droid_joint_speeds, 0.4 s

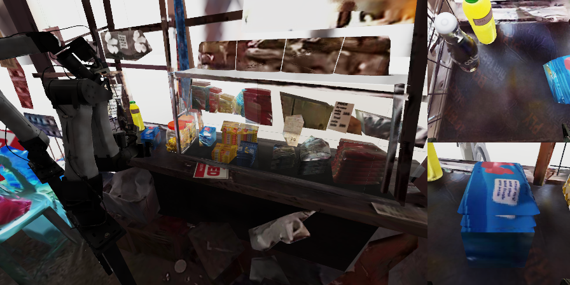R joints 36 112 15 82 6 1, 320 -22 50, 84 47 -27, 50 -87 2, 90. L joints -22 77 88 -72 -19 -32, 299 169 279, 54 14 -83, 25 -97 0, 91. Camera -56 -716 469, 71 50 -50, 58 -82 -1

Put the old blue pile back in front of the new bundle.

[0.00, 0.14, 0.05, 0.04, 0.00, 0.00, 0.02, 0.00, 0.00, 0.00, 0.00, 0.00, 0.00, 0.01]
